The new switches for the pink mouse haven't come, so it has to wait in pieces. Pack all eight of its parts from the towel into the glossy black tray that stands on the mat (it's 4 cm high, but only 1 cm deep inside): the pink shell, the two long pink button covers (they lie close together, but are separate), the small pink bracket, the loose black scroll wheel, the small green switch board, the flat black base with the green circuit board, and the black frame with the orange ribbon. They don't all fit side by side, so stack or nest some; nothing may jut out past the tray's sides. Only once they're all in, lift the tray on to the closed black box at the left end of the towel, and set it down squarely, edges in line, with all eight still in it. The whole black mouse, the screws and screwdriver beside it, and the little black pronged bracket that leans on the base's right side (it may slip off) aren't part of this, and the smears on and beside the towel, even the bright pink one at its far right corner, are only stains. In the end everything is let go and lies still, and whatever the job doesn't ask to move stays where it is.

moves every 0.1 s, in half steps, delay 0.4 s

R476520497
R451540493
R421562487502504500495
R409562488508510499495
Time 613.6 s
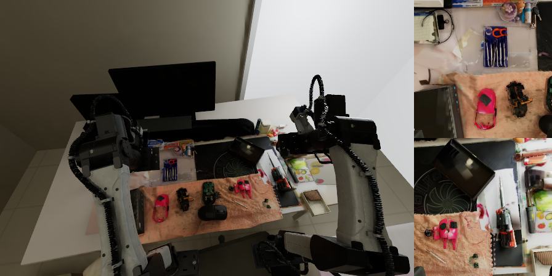C552 R570629341494588548599501511094 L444630326494589545599501510094

R406562492514516498494
R407562500516520500500
R407568506516524500495
R403570508516526502500
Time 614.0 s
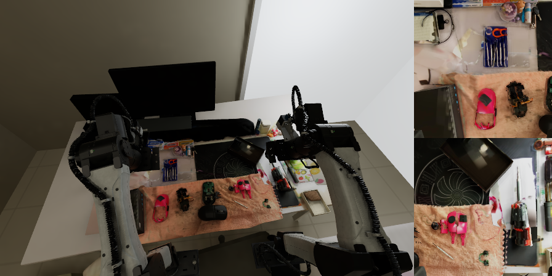C552 R557641338491590542599502517090 L444630326494589545599501510094

R398570509518526502495
R396578511516528504500
R394584513514528503495
R392584512514526503500
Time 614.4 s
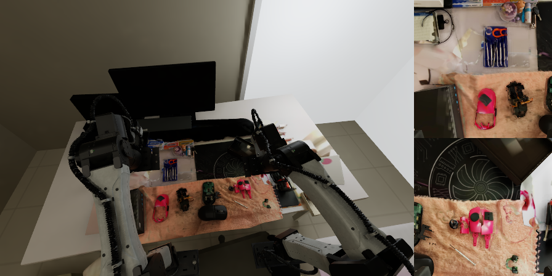C552 R539655334493590542599499517084 L444630326494589545599501510094

R390582510514524503495
R388584508513522505500
R393588506514522503494
R397588507514520503500
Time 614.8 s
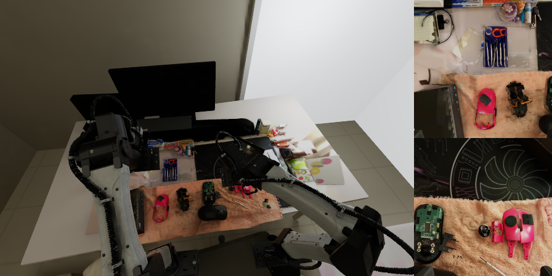C552 R520670331497590543599497513079 L444630326494589545599501510094

R424574510513518505500
R446554518515516508500
R469516525515514510500
R484502522513510507500
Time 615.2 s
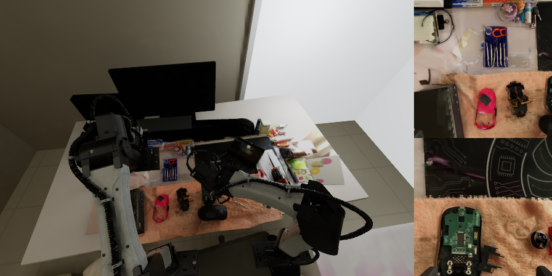C552 R503687329501590544599495509072 L444630326494589545599501510094

R495496513510508503500
R501496510508506499500
R505498507506504497500
R505498507507504495500
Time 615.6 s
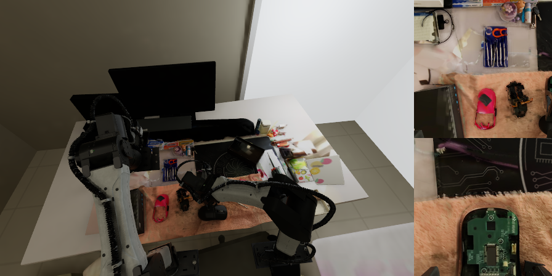C552 R496695330499589546600499504072 L444630326494589545599501510094

R504500504504502496500
R504502502
hold
hold
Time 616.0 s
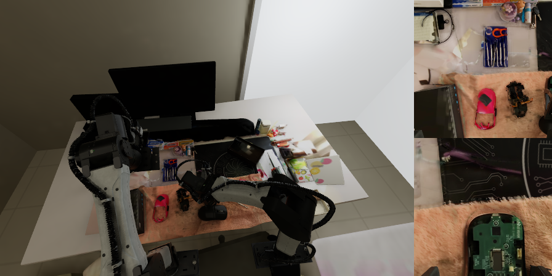C552 R496694330499588548600500502072 L444630326494589545599501510094

hold
hold
hold
hold
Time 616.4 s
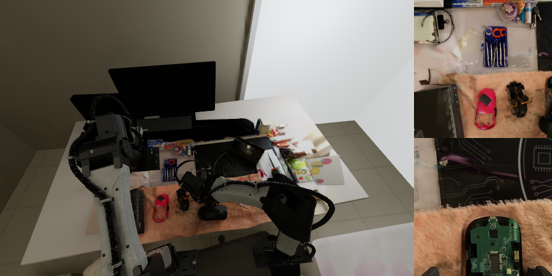C552 R496694331500587550600499502072 L444630326494589545599501510094

R506506503500498498500
R513510505500496498500
R513510505
R512510503
R508516505
R506526505
R508536503
R508540503
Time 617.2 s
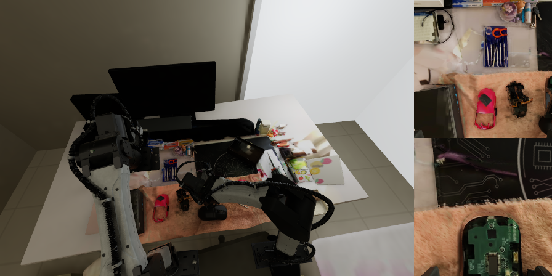C552 R497695331500587550600498502072 L444630326494589545599501510094

R508534505
R506526505
R506516505
R506510505
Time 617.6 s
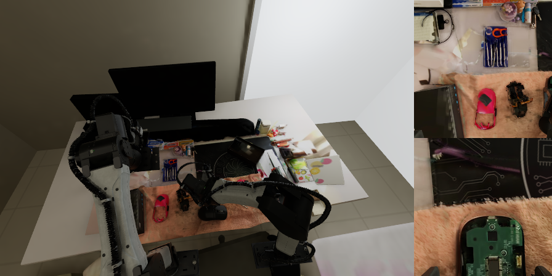C552 R497699331500587550600498502072 L444630326494589545599501510094

R508510503
R510510503498496496500
R510510501498496496500
R510510501496496496500
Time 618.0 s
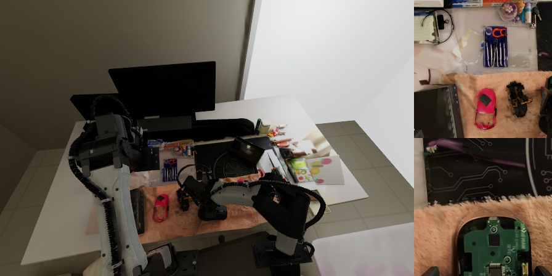C552 R497701331499586551600499502072 L444630326494589545599501510094

R512510499496498496500
R510510499
R509510495
R507510493
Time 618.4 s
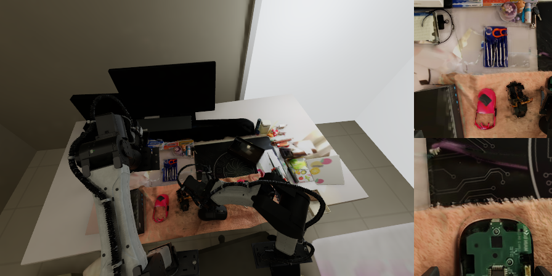C552 R496701331499586551600499503072 L444630326494589545599501510094

R507510493
R507508495496500498474
R507508495496500498474
R507508493496500498486
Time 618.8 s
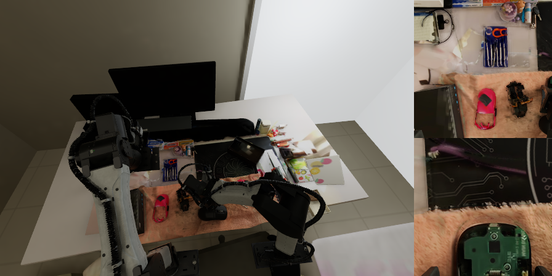C552 R497702332499586551600499504072 L444630326494589545599501510094

R507508491494500497492
R507508491494500495492
R507508493496500498492
R499500492
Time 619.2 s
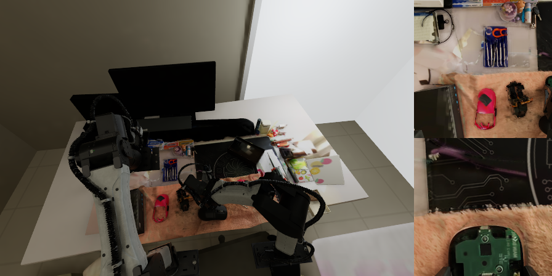C552 R497701332499585552600499504054 L444630326494589545599501510094

R491490491
R489472493
R489452493
R501424510496488500490
R507398531500478504490
R525386569503462508490
R535376600507450513490
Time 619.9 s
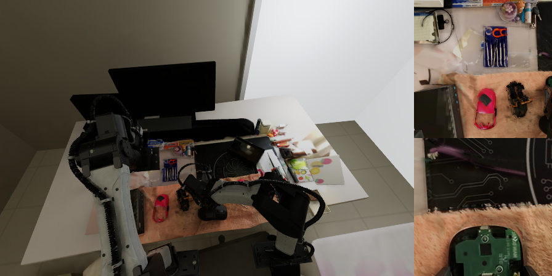C552 R498701332501586550600496504054 L444630326494589545599501510094

R543398619510438515490
R545424622511428513490
R539442623513422513490
R532444628516418516490
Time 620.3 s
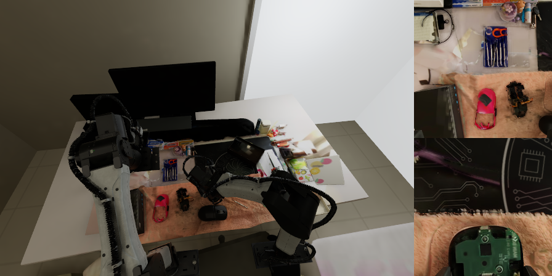C552 R506694339500589545599494513054 L444630326494589545599501510094

R527442638520416518490
R524442649522414518490
R526446646522416518490
R530452634521418514490
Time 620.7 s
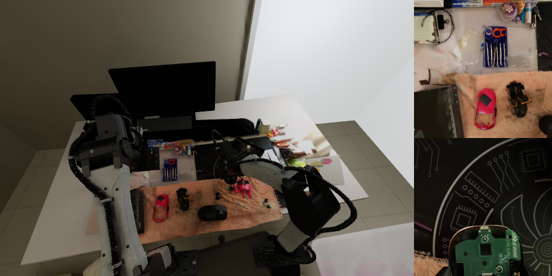C552 R523693355489592537593497537054 L444630326494589545599501510094

R521464603519428512490
R512474578517440510490
R495470546515456508490
R493470544520472504490
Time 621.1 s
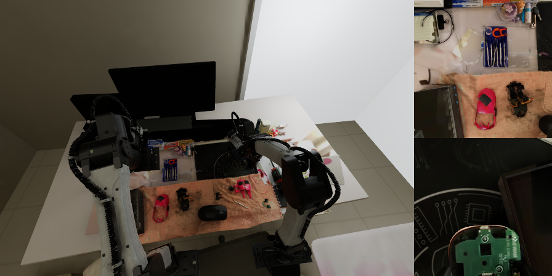C552 R534693376471591531577502564054 L444630326494589545599501510094

R495474542522484502490
R495474542520490502490
R495474542520494502490
R495472542520496502490
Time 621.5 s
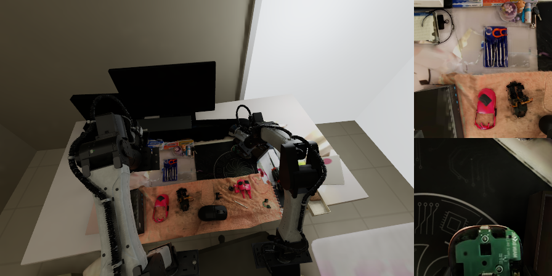C552 R536693381461589522561507579054 L444630326494589545599501510094

R496474538518498502490
R498476536516500502490
R499478532514500502490
R501480526512502501490
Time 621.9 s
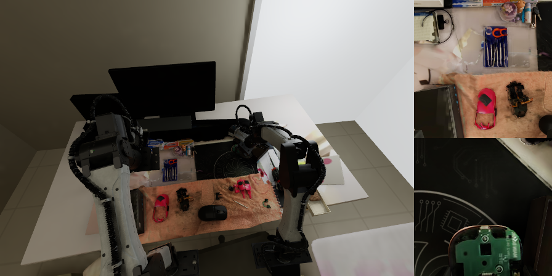C552 R536692381460589522558506581054 L444630326494589545599501510094

R502484514508502499490
R497496492
R494500483494500499490
R494500481494500499490
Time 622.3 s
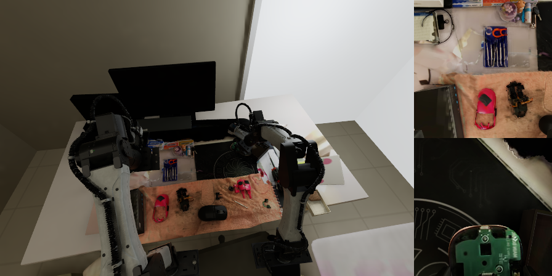C552 R536690387459586529557500582054 L444630326494589545599501510094

R496500481494500499490
R496500483494500499490
R496500483494500499490
R496500483
